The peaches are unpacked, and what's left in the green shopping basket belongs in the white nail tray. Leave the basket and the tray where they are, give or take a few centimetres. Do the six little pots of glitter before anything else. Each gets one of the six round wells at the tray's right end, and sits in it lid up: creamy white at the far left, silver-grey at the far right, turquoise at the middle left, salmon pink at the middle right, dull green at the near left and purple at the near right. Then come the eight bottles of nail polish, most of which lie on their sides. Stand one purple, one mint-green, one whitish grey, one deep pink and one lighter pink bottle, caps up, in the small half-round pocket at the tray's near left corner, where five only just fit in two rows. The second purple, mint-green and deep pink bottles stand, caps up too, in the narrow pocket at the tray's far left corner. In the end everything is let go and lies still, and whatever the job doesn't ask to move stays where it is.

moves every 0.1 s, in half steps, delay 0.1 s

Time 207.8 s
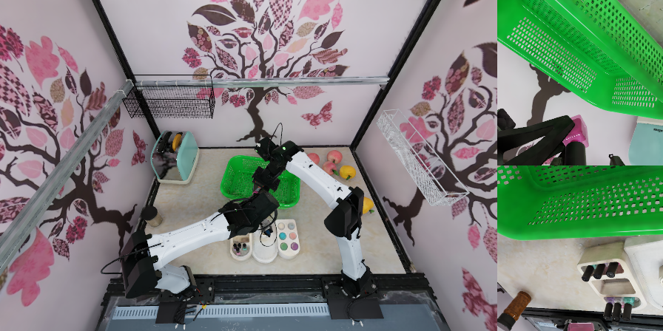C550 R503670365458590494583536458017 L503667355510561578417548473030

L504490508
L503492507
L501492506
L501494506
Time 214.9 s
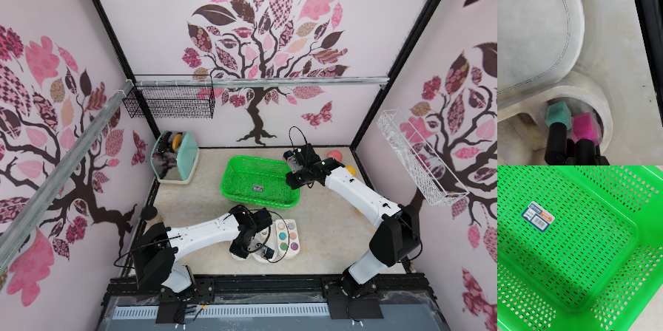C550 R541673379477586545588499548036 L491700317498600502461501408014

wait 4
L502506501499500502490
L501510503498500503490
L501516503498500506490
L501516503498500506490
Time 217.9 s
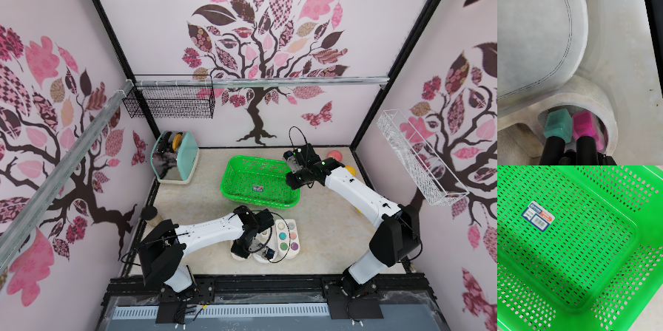C550 R541673379477586545588499548036 L491703317493600501462498407021

L495414504507440497500
L505384511514416486500
L501380520518388476500
L492392526517368471500
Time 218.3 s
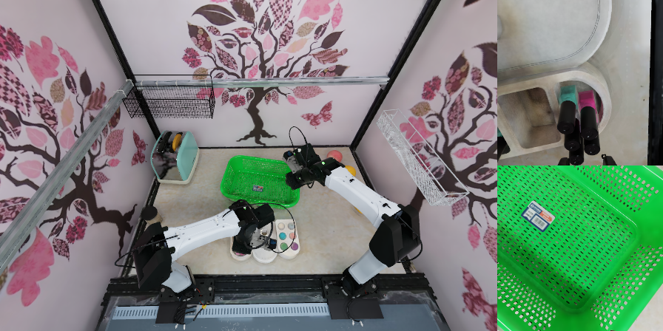C550 R541673379477586545588499548036 L493688319501600506494506400021

L479424527511360469507
L475446527509360465507
L472472520505378467506
L471494514504396469500
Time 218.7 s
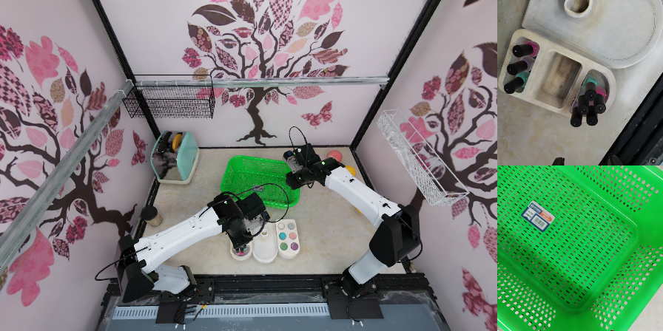C550 R541673379477586545588499548036 L489677322511598516557507418028

L479512510502426479500
L489516509501448484500
L501510513502468489500
L504504515503480492500
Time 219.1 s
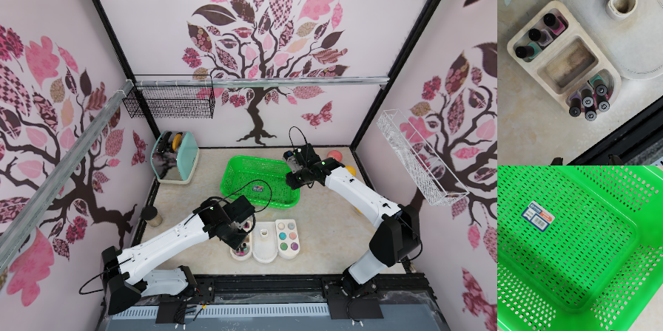C550 R541673379477586545588499548036 L485679321513597518579501438029

L507500514504488493500
L506498513505492496500
L505500511504494498500
L505500511504496498500
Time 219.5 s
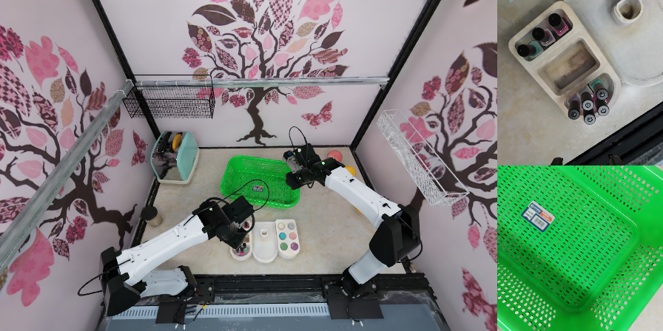C550 R541673379477586545588499548036 L486679322514597519581500441029

L503500509
L502500508
L501500506
hold
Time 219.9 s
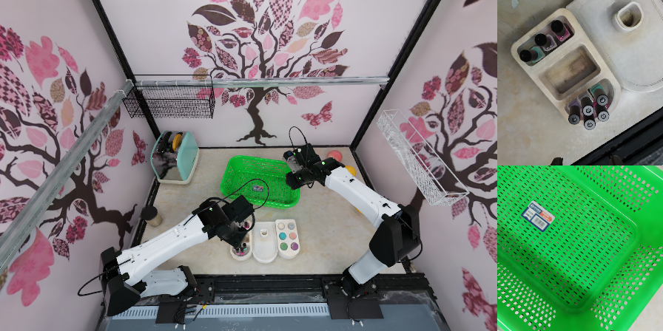C550 R541673379477586545588499548036 L486679323515597521582500443029

hold
hold
hold
hold
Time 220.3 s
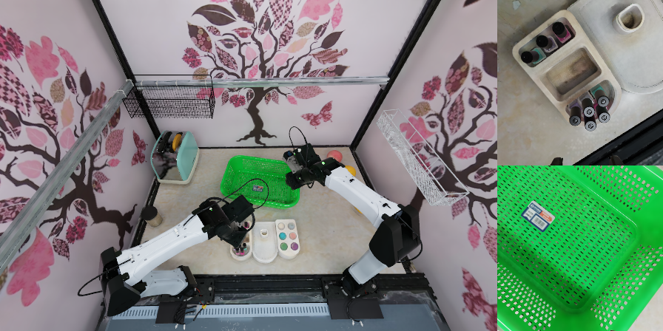C550 R541673379477586545588499548036 L486679323515597521582500443029

hold
hold
hold
hold
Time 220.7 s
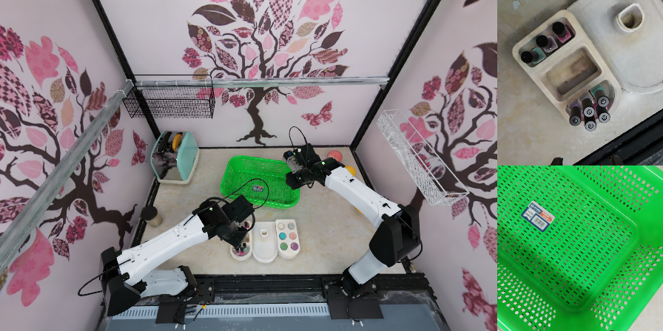C550 R541673379477586545588499548036 L486679323514597521582500443029

hold
hold
hold
hold
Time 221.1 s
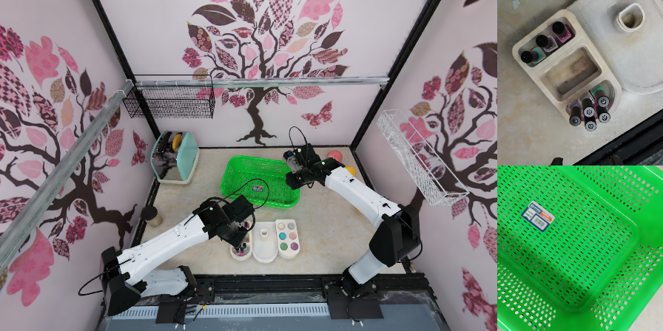C550 R541673379477586545588499548036 L486679323514597521582500443029

done
